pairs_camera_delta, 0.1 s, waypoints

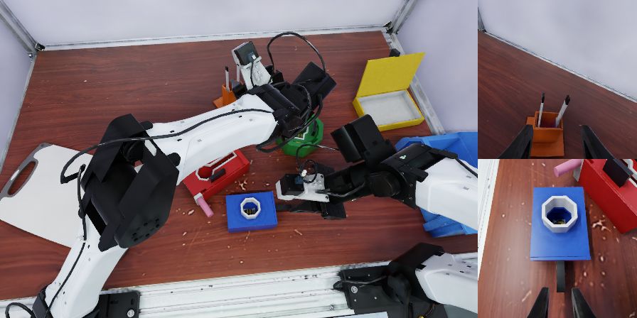R 116 92 570, -64 38 67, -9 -90 43, 21. L 12 -181 612, -44 -63 64, 84 -54 4, 50. Camera 617, 0 -44 -90

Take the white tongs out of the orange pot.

R: position x=+0 y=+0 z=+0 rotation rx=+0.0 ry=-0.1 rz=+0.0 grip=+1 | L: position x=-1 y=-2 z=+3 rotation rx=+2.9 ry=-1.2 rz=-1.5 grip=-1
